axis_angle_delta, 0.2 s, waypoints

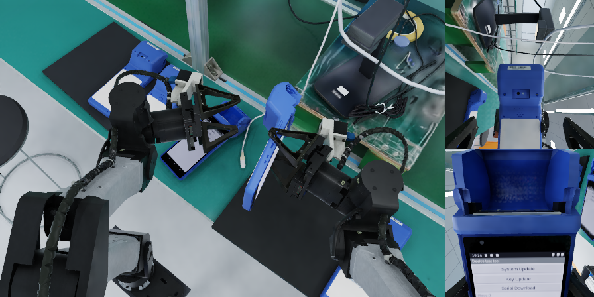R 293 134 234, 1 100 -1, -1 -1 -100, 80. L 300 227 233, 75 -66 -1, 2 1 100, 93. Camera -9 7 811, 37 29 -88, 62 -79 0

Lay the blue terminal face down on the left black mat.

right position: 0.2 0.0 -0.2; rotation: -0.36 0.61 -0.71 0.9; gripper: 6.5
left position: 0.0 0.0 0.0; rotation: -0.52 0.46 -0.72 0.4; gripper: 9.3
